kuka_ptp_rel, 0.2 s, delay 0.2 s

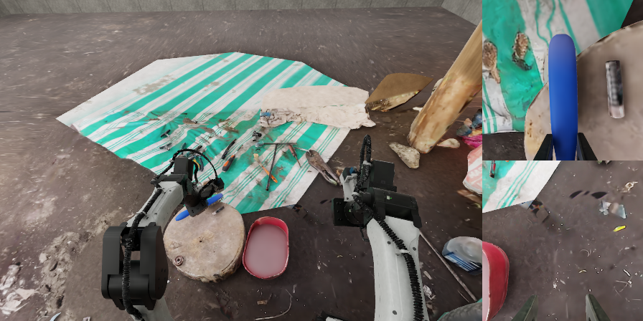R joints -21 69 74 -68 -6 -11, 264 -282 234, 45 -6 -89, -14 -99 -1, 40. L joints -5 106 80 -45 10 58, 417 135 99, 31 -21 -93, -88 -44 -19, 20. Camera -41 4 813, 68 -3 -73, -7 -100 -3

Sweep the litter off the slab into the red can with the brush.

R: GRIP(39.9)
L: PTP_REL {A1 -1.87, A2 -3.24, A3 -2.94, A4 0.27, A5 -1.00, A6 -2.63}
L: GRIP(0.0)
